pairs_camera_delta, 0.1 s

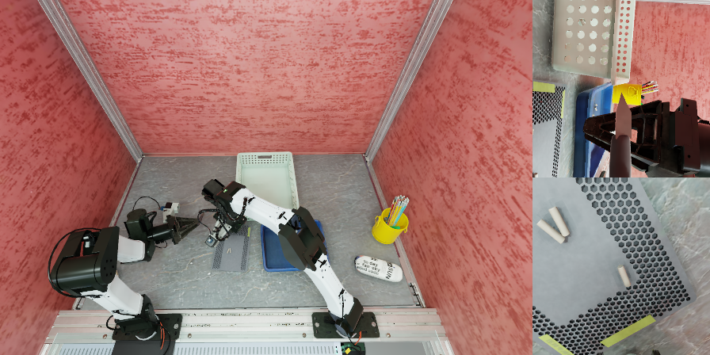R -134 184 910, -12 54 83, -83 -51 21, 25. L -252 163 877, 91 -23 35, 11 -67 -73, 10. Camera 888, 0 -64 -77

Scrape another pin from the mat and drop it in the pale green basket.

R: position x=-6 y=+9 z=+8 rotation rx=+1.2 ry=-5.6 rz=-7.2 | L: position x=-4 y=+4 z=+5 rotation rx=-1.3 ry=-1.1 rz=-1.1 grip=-10
